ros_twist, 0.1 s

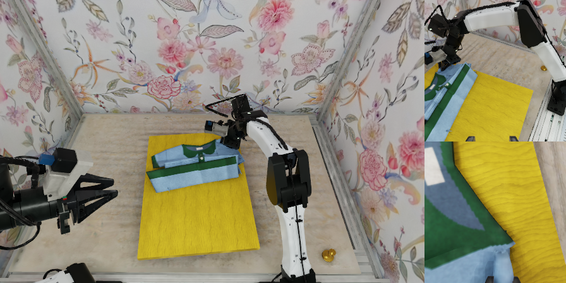R 518 -107 103, 34 42 -84, 94 -19 28, 12. L 107 132 446, 46 -81 -36, -87 -49 0, 24. Camera -133 -64 877, 64 0 -77, 0 -100 0

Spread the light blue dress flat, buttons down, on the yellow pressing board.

right_twist: {linear: {x: 0.000, y: 0.000, z: 0.000}, angular: {x: 0.00, y: 0.00, z: 0.00}}
right_gripper: {position: 0.008}
left_twist: {linear: {x: 0.000, y: 0.000, z: 0.000}, angular: {x: 0.00, y: 0.00, z: 0.00}}
left_gripper: {position: 0.025}
